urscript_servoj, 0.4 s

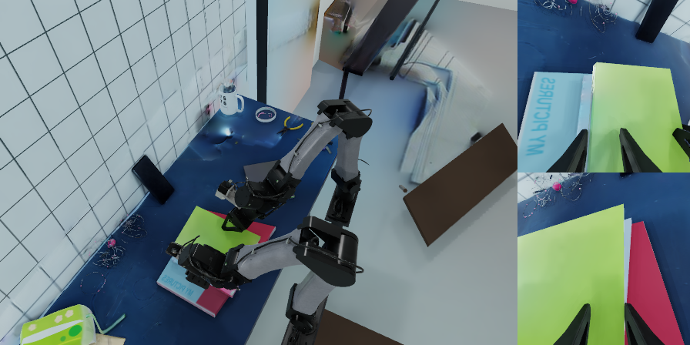R joints 50 96 51 -5 23 53, 306 48 72, 66 21 -72, -6 -94 -34, 37. L joints 8 76 33 -5 28 -4, 331 203 86, 64 -38 -67, -13 -91 40, 36. Camera -33 633 1050, 25 -62 -74, -93 -37 0
servoj([0.8797, 1.6819, 0.8891, -0.0795, 0.3942, 0.9238]) # right
rq_move(153) # right
servoj([0.1448, 1.3311, 0.5820, -0.0909, 0.4970, -0.0756]) # left
rq_move(155) # left

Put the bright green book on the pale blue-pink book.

servoj([0.9004, 1.6825, 0.9100, -0.0088, 0.3850, 0.9404]) # right
rq_move(156) # right
servoj([0.1339, 1.3313, 0.5621, -0.1303, 0.6344, -0.0389]) # left
rq_move(156) # left
